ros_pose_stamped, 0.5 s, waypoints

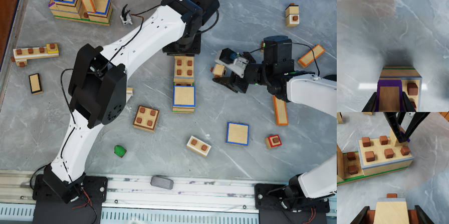R 354 -105 58, 36 73 -58, 93 -31 18, 54. L 408 18 77, 25 1 -97, -1 -100 -2, 31. Camera -30 42 792, 32 0 -95, 4 -100 1
right_pose: {position: {x: 0.3545, y: -0.1047, z: 0.0580}, orientation: {x: -0.697, y: -0.553, z: -0.412, w: 0.196}}
right_gripper: {position: 0.0542}
left_pose: {position: {x: 0.4076, y: 0.0176, z: 0.0769}, orientation: {x: -0.992, y: 0.008, z: -0.123, w: 0.007}}
left_gripper: {position: 0.0311}

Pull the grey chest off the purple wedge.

right_pose: {position: {x: 0.3546, y: -0.1049, z: 0.0578}, orientation: {x: -0.697, y: -0.553, z: -0.412, w: 0.195}}
right_gripper: {position: 0.0135}
left_pose: {position: {x: 0.4068, y: 0.0171, z: 0.0776}, orientation: {x: -0.992, y: 0.008, z: -0.123, w: 0.007}}
left_gripper: {position: 0.0418}
